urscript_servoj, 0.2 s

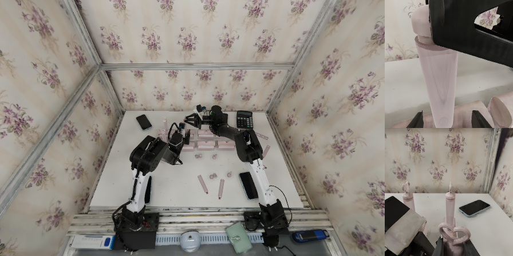R joints 22 149 111 37 -65 -1, 514 73 169, 4 100 0, 100 -4 1, 21. L joints -27 126 55 60 -11 -2, 501 81 84, 94 -28 -18, -28 -96 0, 49. Camera -133 56 875, 63 -2 -77, -2 -100 1
servoj([0.3790, 2.5926, 1.9347, 0.6501, -1.1417, -0.0137]) # right
rq_move(198) # right
servoj([-0.4792, 2.2062, 0.9627, 1.0532, -0.1843, -0.0338]) # left
rq_move(122) # left

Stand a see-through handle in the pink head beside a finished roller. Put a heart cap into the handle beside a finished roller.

servoj([0.3803, 2.5884, 1.9200, 0.6505, -1.1416, -0.0146]) # right
rq_move(215) # right
servoj([-0.4785, 2.2013, 0.9721, 1.1081, -0.2000, -0.0318]) # left
rq_move(120) # left
